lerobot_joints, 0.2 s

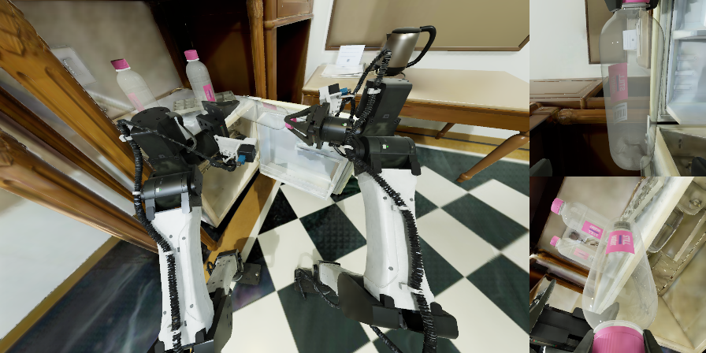R joints 0 72 101 -38 -64 51, 273 -17 522, 43 90 -7, 43 -28 -86, 29. L joints 18 55 87 -29 49 89, 255 116 532, 85 -52 3, 4 0 -100, 94. Camera -91 -4 722, 65 12 -75, 12 -99 -6
{"right_j1.pos": -0.5, "right_j2.pos": 72.4, "right_j3.pos": 101.1, "right_j4.pos": -38.1, "right_j5.pos": -64.4, "right_j6.pos": 51.1, "right_grip.pos": 31, "left_j1.pos": 17.6, "left_j2.pos": 54.7, "left_j3.pos": 87.0, "left_j4.pos": -29.1, "left_j5.pos": 49.2, "left_j6.pos": 89.0, "left_grip.pos": 100}

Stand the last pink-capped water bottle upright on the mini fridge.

{"right_j1.pos": -0.7, "right_j2.pos": 72.6, "right_j3.pos": 99.9, "right_j4.pos": -37.6, "right_j5.pos": -64.2, "right_j6.pos": 51.9, "right_grip.pos": 0, "left_j1.pos": 17.3, "left_j2.pos": 55.6, "left_j3.pos": 86.2, "left_j4.pos": -31.3, "left_j5.pos": 49.0, "left_j6.pos": 88.7, "left_grip.pos": 100}
